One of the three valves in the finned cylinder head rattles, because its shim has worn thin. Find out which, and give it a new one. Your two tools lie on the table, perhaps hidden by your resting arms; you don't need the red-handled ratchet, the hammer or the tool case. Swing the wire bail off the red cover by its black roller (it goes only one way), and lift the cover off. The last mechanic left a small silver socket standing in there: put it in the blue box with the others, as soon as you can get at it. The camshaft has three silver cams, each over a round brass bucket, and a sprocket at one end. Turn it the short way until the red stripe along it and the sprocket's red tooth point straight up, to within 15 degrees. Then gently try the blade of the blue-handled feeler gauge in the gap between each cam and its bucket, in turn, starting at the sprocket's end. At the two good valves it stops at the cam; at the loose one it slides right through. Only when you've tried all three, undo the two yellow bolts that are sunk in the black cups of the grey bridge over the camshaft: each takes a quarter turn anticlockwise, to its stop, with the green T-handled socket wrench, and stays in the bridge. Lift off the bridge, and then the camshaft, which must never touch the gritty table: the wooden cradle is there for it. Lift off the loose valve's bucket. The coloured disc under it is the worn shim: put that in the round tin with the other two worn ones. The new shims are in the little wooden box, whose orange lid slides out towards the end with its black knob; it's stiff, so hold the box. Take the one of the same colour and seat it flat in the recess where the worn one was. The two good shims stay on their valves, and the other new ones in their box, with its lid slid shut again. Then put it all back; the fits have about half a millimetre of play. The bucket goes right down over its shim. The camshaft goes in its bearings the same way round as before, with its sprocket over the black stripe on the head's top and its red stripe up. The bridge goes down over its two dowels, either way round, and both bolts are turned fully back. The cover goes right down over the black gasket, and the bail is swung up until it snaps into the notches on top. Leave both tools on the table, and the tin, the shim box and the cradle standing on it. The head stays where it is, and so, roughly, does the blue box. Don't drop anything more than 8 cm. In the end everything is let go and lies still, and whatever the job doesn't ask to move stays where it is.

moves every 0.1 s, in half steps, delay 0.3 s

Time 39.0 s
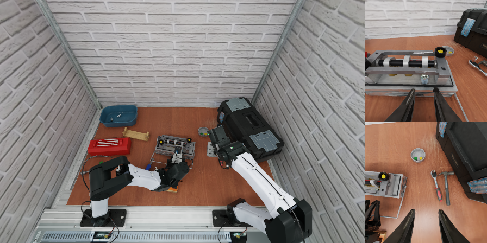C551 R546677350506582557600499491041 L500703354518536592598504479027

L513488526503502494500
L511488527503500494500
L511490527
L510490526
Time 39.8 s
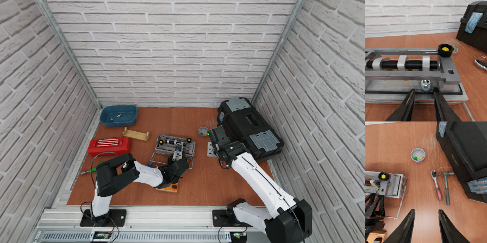C551 R546677350506582557600499491041 L501706359517537591598504480027

L506492516
L505492512
L505492512
L505492512
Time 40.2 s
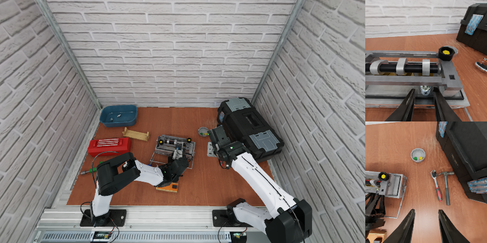C551 R546677350506582557600499491041 L501706360517536592598504480027

L505492512
L504492510
L504494507
L503494503
L503494500
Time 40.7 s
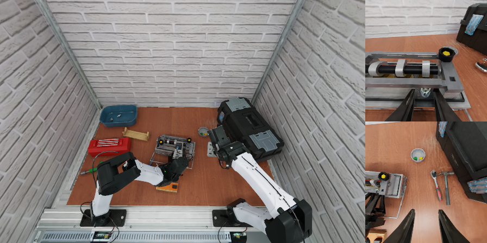C551 R546677350506582557600499491041 L501706361518536592598504479027

L500496500
hold
hold
L500498500500498500495
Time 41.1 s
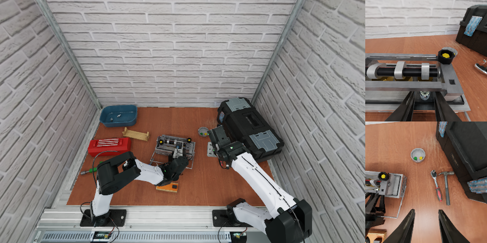C551 R546677350506582557600499491041 L501705361518535592598503479027

L500498500500498500495
L500498500500498500492
L499502499500498500492
L496502498499498501492
L496502498500498503493
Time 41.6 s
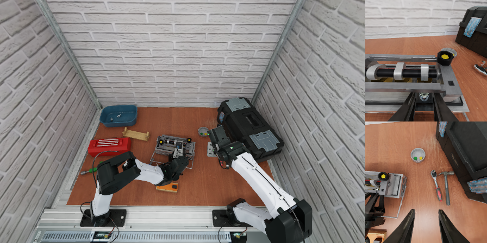C551 R546677350506582557600499491041 L502705362519535592598503479020

L496502498500498503495
L496502498501498501495
L497502500500498500506
hold
